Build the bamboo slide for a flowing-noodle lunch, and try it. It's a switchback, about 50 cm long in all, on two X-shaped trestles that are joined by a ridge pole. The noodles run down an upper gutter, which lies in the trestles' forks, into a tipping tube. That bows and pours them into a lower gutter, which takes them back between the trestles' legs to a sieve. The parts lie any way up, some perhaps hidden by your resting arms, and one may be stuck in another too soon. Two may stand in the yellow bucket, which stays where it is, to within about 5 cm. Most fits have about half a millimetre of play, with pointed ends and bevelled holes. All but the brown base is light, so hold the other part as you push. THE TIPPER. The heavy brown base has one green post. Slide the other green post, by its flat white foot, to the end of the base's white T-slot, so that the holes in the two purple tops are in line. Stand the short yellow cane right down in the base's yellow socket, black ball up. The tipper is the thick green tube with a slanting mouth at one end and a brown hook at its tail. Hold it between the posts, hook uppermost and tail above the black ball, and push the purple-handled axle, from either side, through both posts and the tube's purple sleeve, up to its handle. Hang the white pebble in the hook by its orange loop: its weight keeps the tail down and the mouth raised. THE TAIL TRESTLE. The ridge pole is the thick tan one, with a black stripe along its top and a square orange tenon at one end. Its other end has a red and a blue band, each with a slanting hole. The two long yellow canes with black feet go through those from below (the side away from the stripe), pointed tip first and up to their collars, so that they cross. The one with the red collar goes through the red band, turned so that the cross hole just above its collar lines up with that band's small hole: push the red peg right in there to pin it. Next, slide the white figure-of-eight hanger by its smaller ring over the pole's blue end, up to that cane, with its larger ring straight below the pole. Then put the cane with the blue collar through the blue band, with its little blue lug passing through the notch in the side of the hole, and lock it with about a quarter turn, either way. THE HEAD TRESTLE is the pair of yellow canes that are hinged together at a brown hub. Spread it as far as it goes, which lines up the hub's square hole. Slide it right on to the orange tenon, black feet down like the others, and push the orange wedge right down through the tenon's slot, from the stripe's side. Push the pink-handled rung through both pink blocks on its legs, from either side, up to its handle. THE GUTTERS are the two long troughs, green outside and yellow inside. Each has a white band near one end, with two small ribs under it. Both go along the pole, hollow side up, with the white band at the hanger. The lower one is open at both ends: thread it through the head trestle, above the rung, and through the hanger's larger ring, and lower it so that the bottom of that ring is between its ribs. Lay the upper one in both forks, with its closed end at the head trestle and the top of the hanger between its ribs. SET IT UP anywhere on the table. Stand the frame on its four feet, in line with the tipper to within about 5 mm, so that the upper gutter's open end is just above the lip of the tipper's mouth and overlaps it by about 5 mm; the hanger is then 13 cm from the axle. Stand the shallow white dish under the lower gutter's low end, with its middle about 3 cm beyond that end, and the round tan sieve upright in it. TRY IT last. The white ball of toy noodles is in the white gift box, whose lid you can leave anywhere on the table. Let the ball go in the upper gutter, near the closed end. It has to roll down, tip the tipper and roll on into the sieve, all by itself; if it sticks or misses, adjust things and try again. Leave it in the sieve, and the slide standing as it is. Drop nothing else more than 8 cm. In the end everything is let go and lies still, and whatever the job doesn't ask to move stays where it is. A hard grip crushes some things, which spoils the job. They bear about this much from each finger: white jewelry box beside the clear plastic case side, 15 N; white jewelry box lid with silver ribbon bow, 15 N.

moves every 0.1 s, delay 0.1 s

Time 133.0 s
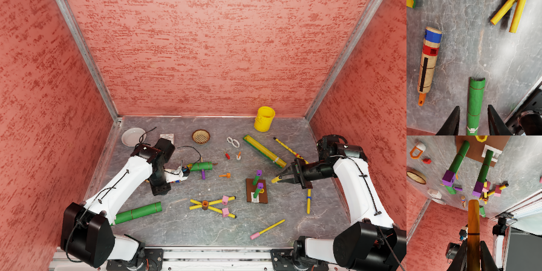C551 R568666335430570514508527404013 L459690336502600504538503407033

R503521507484512505490
R500534512483509504490
R497545516485506502490
R495549519488504501490
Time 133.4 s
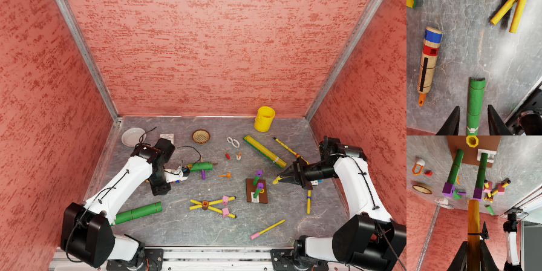C551 R570671338428569514495515401013 L459690336502600504538503407033

R495541516491502500490
R495542516493502498490
R495542514494501498490
R495539509494501497490
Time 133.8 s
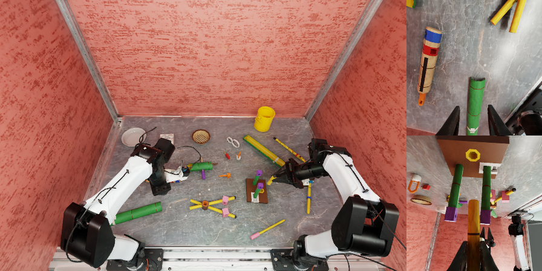C551 R568681343428568510493507401013 L459690336502600504538503407033

R497537507494501497490
R498533505494501497490
R497532503494501497490
R497531501494500497490
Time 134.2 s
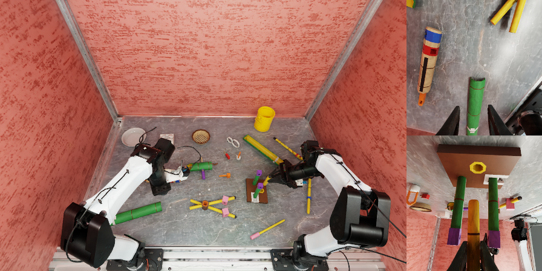C551 R566690347428569509492505400013 L459690336502600504538503407033

R498525499495500497490
R499523497495500497490
R500522496495500497490
R500524494494500497490
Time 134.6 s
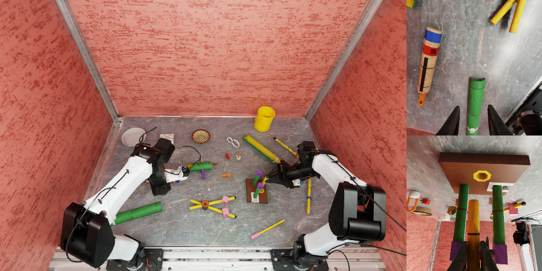C551 R566693348429570509492505400013 L459690336502600504538503407033

R500524494494500498490
R500524493494500498490
R499523493494500498490
R499519493495500498490
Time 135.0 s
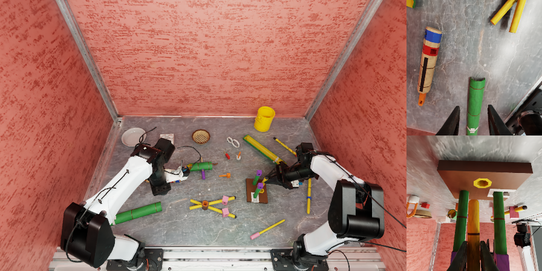C551 R566696349429570509492504400013 L459690336502600504538503407033

R499517493495499498490
R500515492495499498490
R500514492494499498490
R500514492494499498490
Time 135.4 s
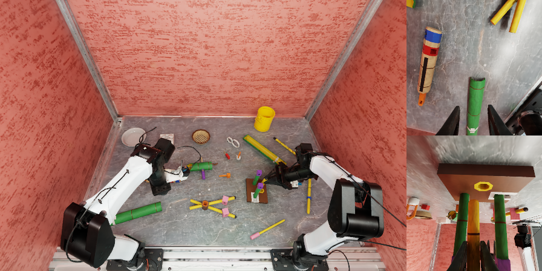C551 R565697349429570509492504400013 L459690336502600504538503407033

R500514492494499498490
R500512492495500498490
R500508493497500498490
R500503497
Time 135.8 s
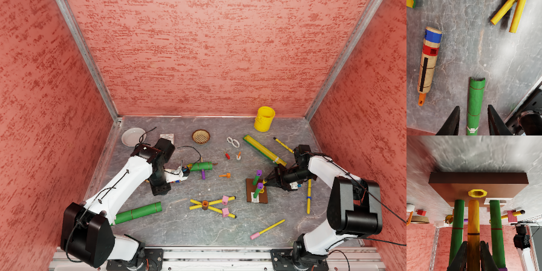C551 R565700347430571506492500400013 L459690336502600504538503407033

hold
hold
hold
R500498501
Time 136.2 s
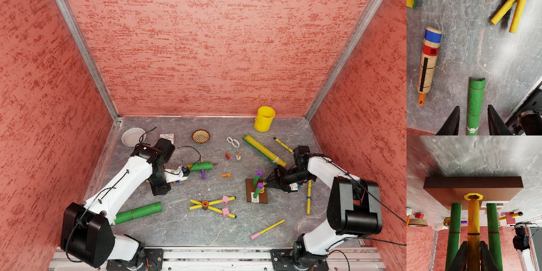C551 R565701347431572505492499400013 L459690336502600504538503407033

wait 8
R500501501
R499503501
R499503500
R499503499
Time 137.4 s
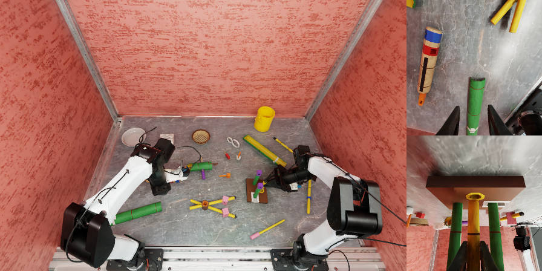C551 R565701347431572506492500400013 L459690336502600504538503407033

R500504498
R500505498
R500507498
R500507498
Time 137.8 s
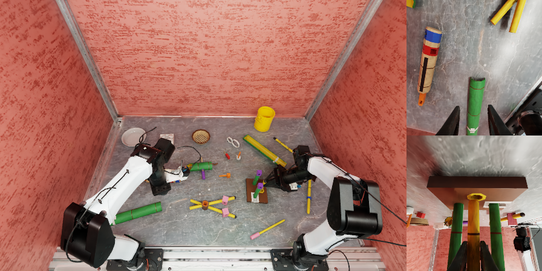C551 R565701347431572506492501400013 L459690336502600504538503407033

R500508499
R500508499
R500507499
R500506499
